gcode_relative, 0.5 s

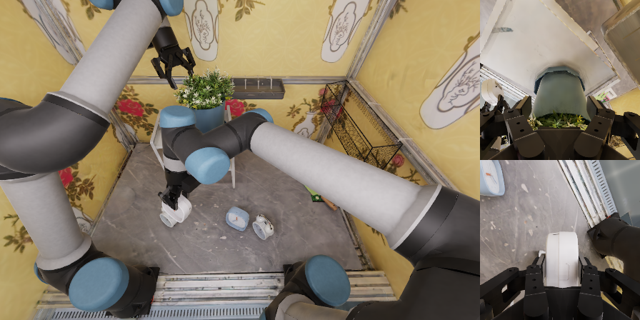R 207 119 281, -21 18 -96, -82 50 27, 37. L 555 121 493, -30 -32 -90, 73 -69 0, 70. Camera -65 -63 799, 65 -2 -76, -2 -100 1

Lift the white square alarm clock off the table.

T1 G91 G1 X0.3 Y1.4 Z3.6 A0.0 B-0.3 C0.4 S0.1
T2 G91 G1 X-16.4 Y24.5 Z-9.0 A-0.8 B2.9 C1.1 S70.0
